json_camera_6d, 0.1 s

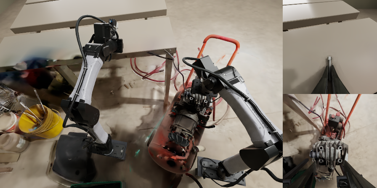R 289 -18 705, 20 10 97, 96 15 -21, 63. L -122 -273 784, 23 -43 87, 97 15 -19, 6. Camera 1343, -9 -49 -87
{"right": {"position": [0.289, -0.018, 0.705], "rotation": [0.173, -0.983, 0.068, 0.965, 0.155, -0.212], "gripper": 0.063}, "left": {"position": [-0.122, -0.273, 0.784], "rotation": [0.046, -0.889, -0.455, 0.972, 0.146, -0.186], "gripper": 0.006}}

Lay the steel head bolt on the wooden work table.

{"right": {"position": [0.289, -0.018, 0.705], "rotation": [0.172, -0.983, 0.068, 0.965, 0.155, -0.212], "gripper": 0.064}, "left": {"position": [-0.122, -0.269, 0.785], "rotation": [0.048, -0.893, -0.448, 0.972, 0.145, -0.186], "gripper": 0.000}}
